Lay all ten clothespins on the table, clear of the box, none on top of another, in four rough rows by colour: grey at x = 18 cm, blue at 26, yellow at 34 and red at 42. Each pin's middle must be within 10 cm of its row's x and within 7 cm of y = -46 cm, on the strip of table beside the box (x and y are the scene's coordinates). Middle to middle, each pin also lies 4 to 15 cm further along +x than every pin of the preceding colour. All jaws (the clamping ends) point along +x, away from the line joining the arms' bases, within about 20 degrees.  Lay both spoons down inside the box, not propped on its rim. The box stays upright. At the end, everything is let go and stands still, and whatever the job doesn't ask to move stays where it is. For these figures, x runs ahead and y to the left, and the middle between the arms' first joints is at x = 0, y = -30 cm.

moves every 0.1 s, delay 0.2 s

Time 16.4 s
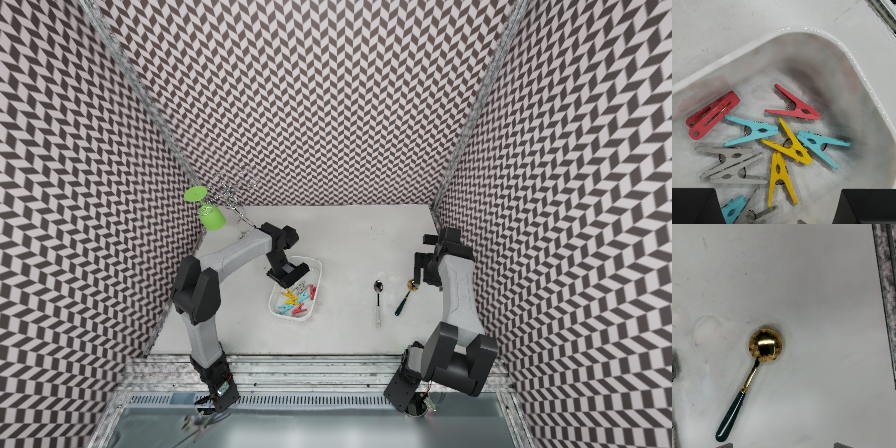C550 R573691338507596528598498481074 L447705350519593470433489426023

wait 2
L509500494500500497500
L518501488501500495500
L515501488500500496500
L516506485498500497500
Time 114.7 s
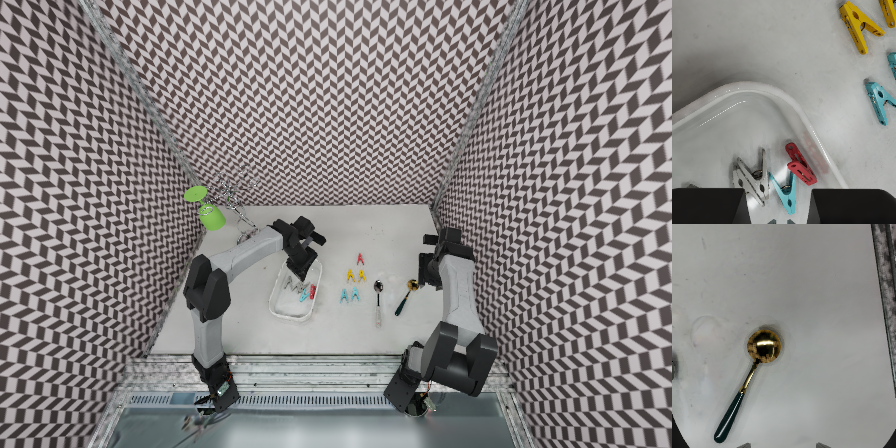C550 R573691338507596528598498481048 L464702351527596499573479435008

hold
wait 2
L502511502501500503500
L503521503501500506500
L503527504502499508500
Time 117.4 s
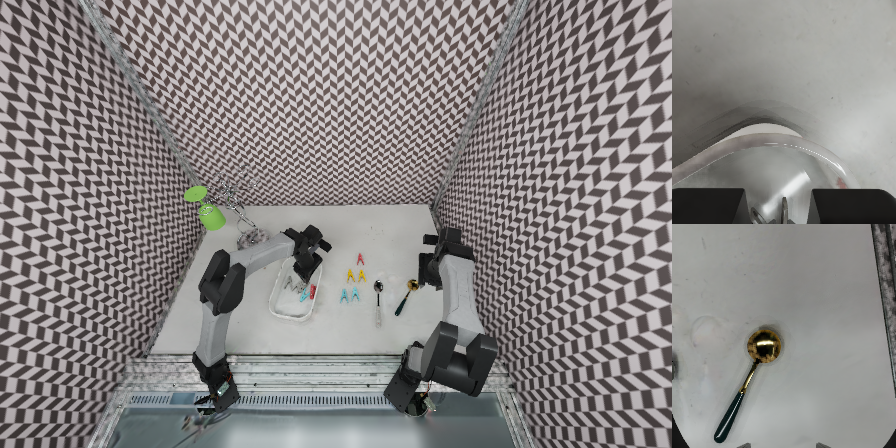C550 R573691338507596528598498481048 L465716356519598504575488435008

L500498500
L500497500
L501497501
L501497501
L501497501
L501497501
L501497501
L501497501
L501497501
L501497501
L501497501
L501497501
L501497501
L501497501
L501501501500500500500
L501504501
L501506501499499501500
L500509501
L500511501499500502500
L500513500
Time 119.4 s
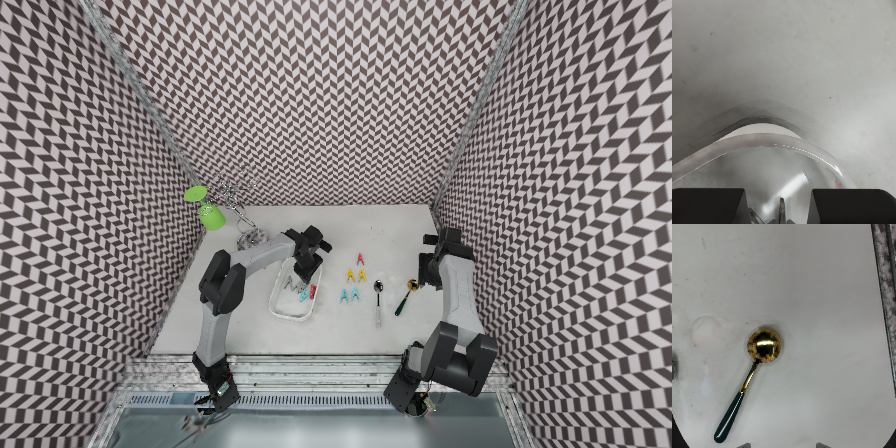C550 R573691338507596528598498481048 L466717356519598504575489435008

L500514500
L500514500498500502500
L498514499497500502500
L498514499497500502500
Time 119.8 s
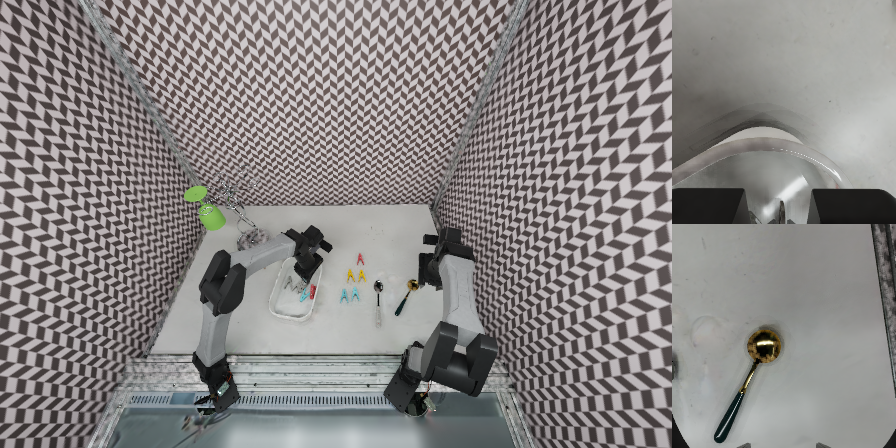C550 R573691338507596528598498481048 L466717356519598505575489435008

L498514499497500502500
L498514499497500502500
L498514499497500502500
L498511499498500502500
L499506500
hold
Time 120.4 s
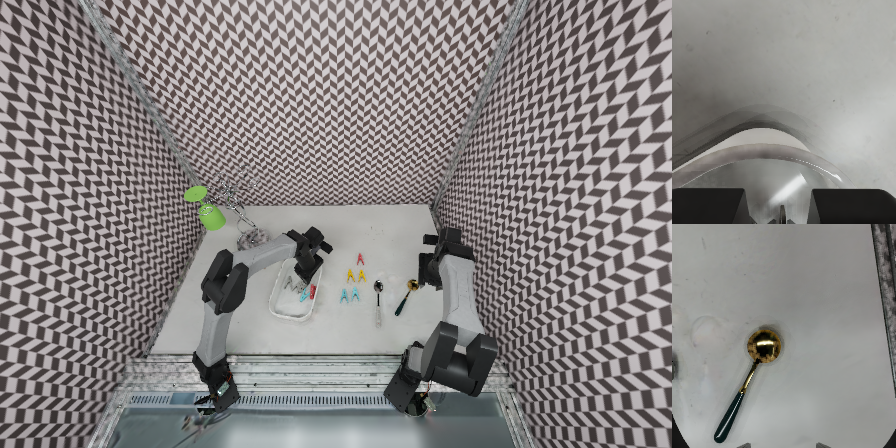C550 R573691338507596528598498481048 L466719356517598504575489435008

hold
hold
L500501500500500500492
L500501500500500500492
hold
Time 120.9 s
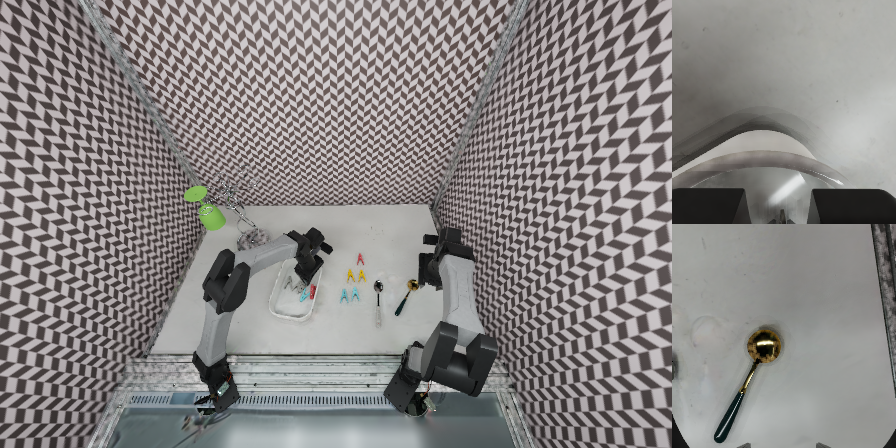C550 R573691338507596528598498481048 L466720356517598503575489435006

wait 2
L500485500502500498497
L501470501505500496497
L501456501507500494497
L500442501510500492497
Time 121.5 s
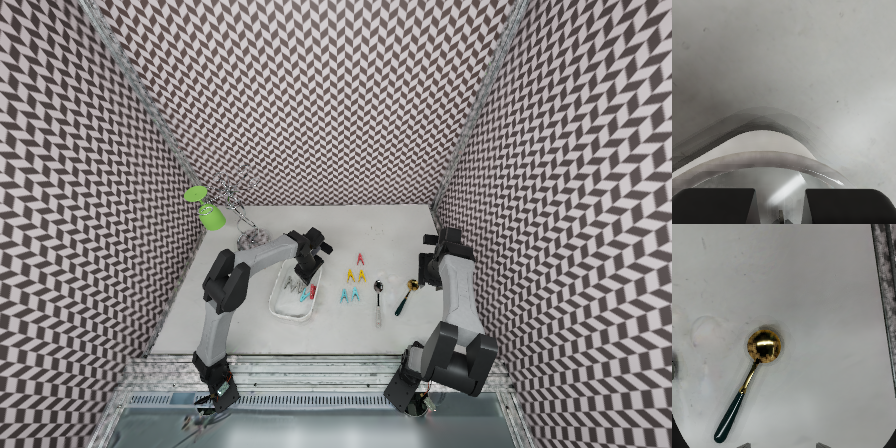C550 R573691338507596528598498481048 L466720356517598503575489435003

L499438500511500491497
L499441499511500492497
L497455497507500494497
L496468496505500496497
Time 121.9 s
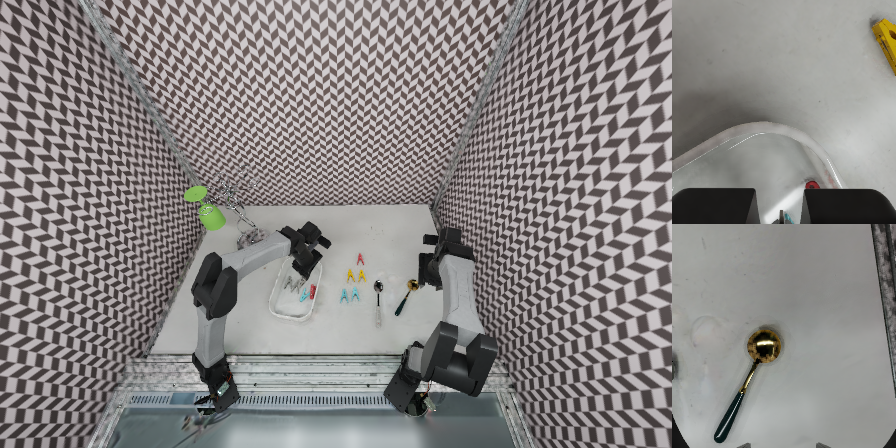C550 R573691338507596528598498481048 L466708357523597511575490434003

L497477497503500497497
L497480498503500498497
L497480498503500498497
L498480498503500498497
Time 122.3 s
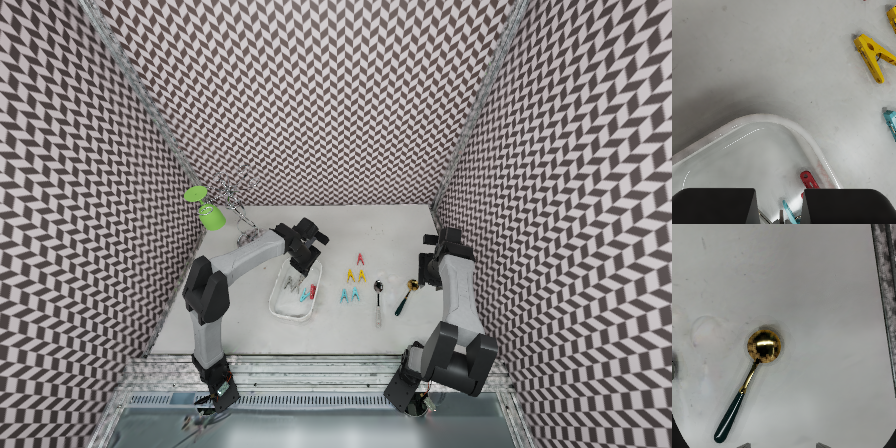C550 R573691338507596528598498481048 L466703356525596514575490434003

L498480498503500498497
L498480498503500497497
L500482500504500497497
L500487500503500498497
L499495500
hold
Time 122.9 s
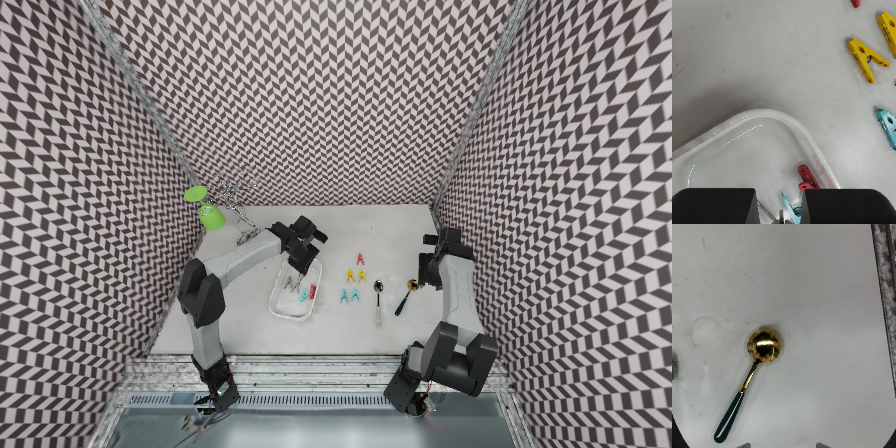C550 R573691338507596528598498481048 L466699356527595516574490434003

L500502500
L500502500
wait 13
L506495497501508503497
L511488494503515505497
L519485495505522507497
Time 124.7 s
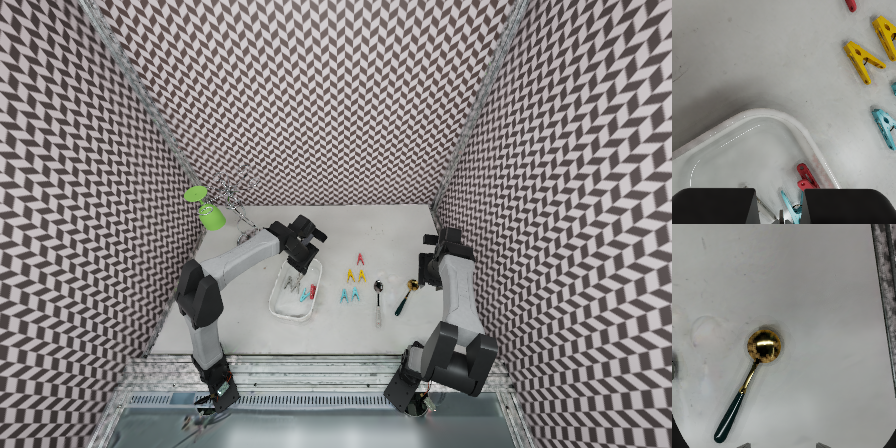C550 R573691338507596528598498481048 L465698355527595516574490434003

L522488496506526507497
L519494494505527508497
L514496493505526509497
L514497492505526509497
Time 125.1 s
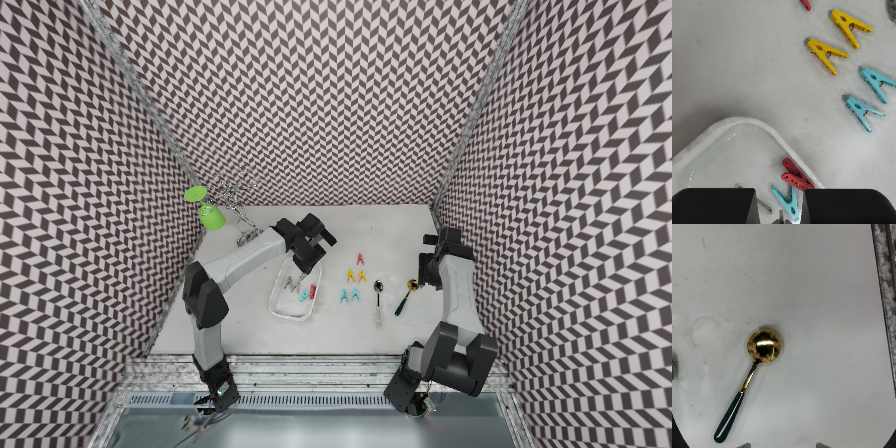C550 R573691338507596528598498481048 L471691352525596515559497420003

L515497492505527509498
L515500491505527509498
L515503491505527509497
L514506491504527509497
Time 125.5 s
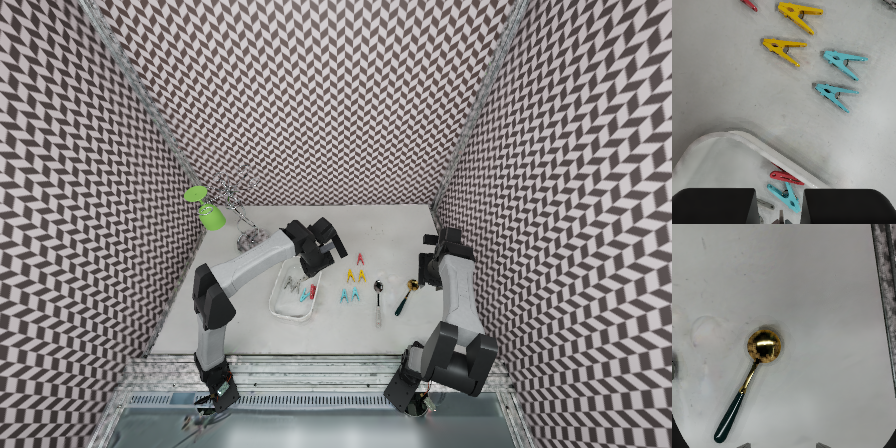C550 R573691338507596528598498481048 L475689349521597513536504407003

L514507492504527508498
L514509492503527508497
L513509492503527508497
L513511492503527508497
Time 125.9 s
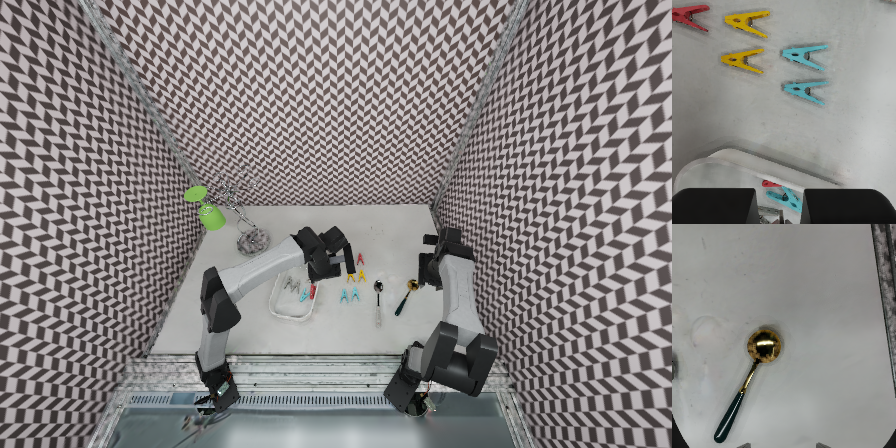C550 R573691338507596528598498481048 L479689345517598511510510401003

L513511492502527509497
L510516491501528510497
L508520490500528511498
L507521489500528510498
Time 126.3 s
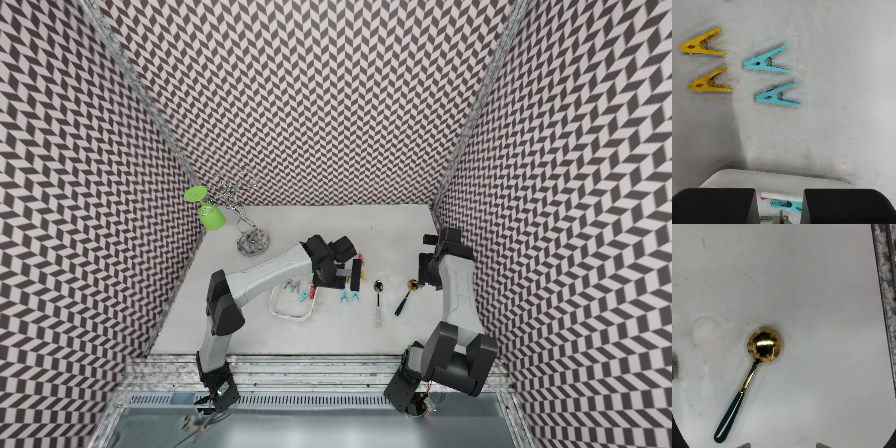C550 R573691338507596528598498481048 L483691341512599510483512402003

L505523488499528511498
L504524488498528512497
L505525489498528511498
L505524489498528511498
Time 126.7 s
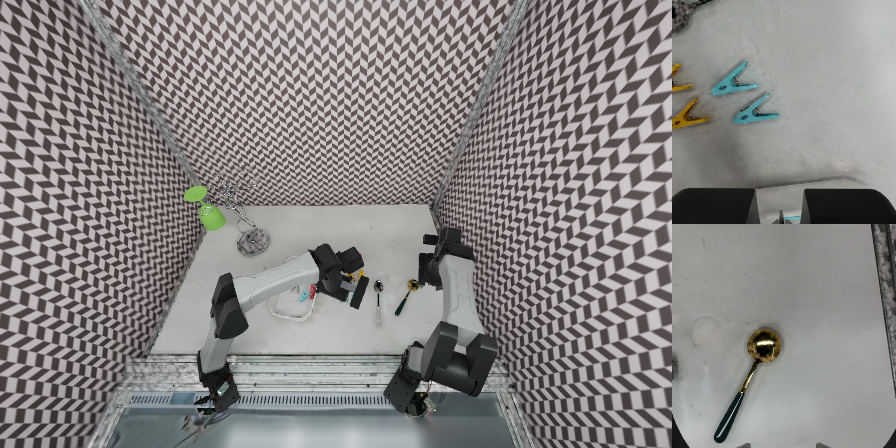C550 R573691338507596528598498481048 L486693338508599508457511411003

L506523488498528511498
L507523488498529511498
L506524487498529511498
L506523487497529510498
